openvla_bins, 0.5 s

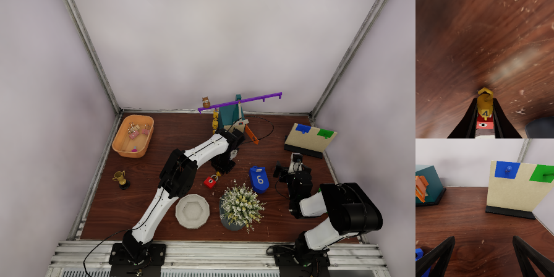R 370 116 957, 15 -56 82, 99 8 -13, 92. L 58 154 985, -6 63 77, 76 53 -38, 23. Camera 894, 2 -62 -79

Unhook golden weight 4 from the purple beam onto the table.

128 128 128 128 128 128 253 128 129 130 127 128 130 34
